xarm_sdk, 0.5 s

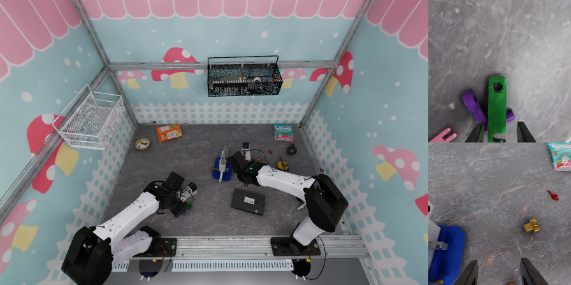R 360 -116 123, 76 -19 -62, -15 -98 12, 42. L 154 188 49, 11 -26 -96, -75 -66 9, 32. Camera -125 46 876, 63 -1 -78, -1 -100 0
right.set_servo_cartesian([359.6, -115.9, 122.8, 169.1, -50.9, -0.2])
right.set_gripper_position(383)
left.set_servo_cartesian([154.5, 187.6, 48.8, 174.5, -15.4, -47.1])
left.set_gripper_position(290)

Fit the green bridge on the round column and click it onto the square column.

right.set_servo_cartesian([359.9, -115.9, 123.2, 169.1, -51.0, -0.2])
right.set_gripper_position(385)
left.set_servo_cartesian([160.3, 186.0, 47.2, 175.5, -16.4, -47.9])
left.set_gripper_position(284)
